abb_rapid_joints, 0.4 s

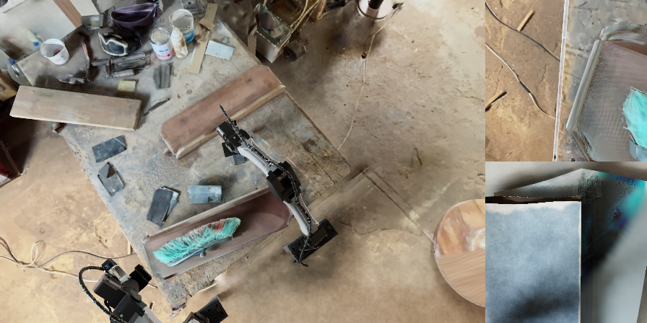R joints 7 139 119 -61 12 28, 507 -255 33, 17 -19 -97, -39 -92 11, 93. L joints 20 73 77 -70 8 10, 272 353 231, 43 1 -90, 13 -99 5, 82. Camera 98 10 1415, 24 -17 -96, -57 -82 0
T_ROB_R: MoveAbsJ [6.7,138.8,118.7,-61.0,11.9,28.1], vmax, fine, tool0;
T_ROB_R: g_MoveTo 92.6;
T_ROB_L: MoveAbsJ [19.7,72.8,76.6,-69.7,8.1,10.2], vmax, fine, tool0;
T_ROB_L: g_MoveTo 81.7;

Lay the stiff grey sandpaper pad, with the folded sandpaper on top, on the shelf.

T_ROB_R: MoveAbsJ [4.6,136.8,110.6,-53.9,8.6,26.3], vmax, fine, tool0;
T_ROB_R: g_MoveTo 93.2;
T_ROB_L: g_MoveTo 82.1;
